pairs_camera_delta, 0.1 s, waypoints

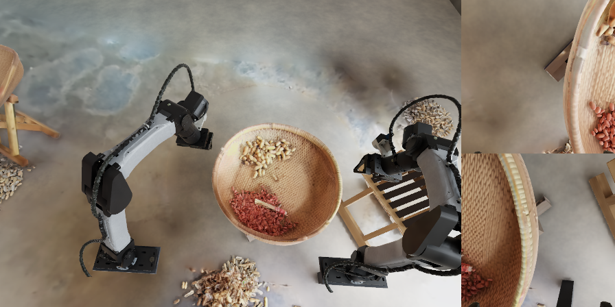R 461 66 835, -27 30 92, 95 27 19, 74. L -110 -30 882, 18 32 93, 96 14 -24, 75. Camera 1202, 1 -51 -86

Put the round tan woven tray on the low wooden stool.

R: position x=+2 y=-1 z=-6 rotation rx=+1.2 ry=+0.4 rz=-0.5 grip=+1 | L: position x=+0 y=+3 z=-7 rotation rx=-0.3 ry=+1.0 rz=+0.1 grip=+1
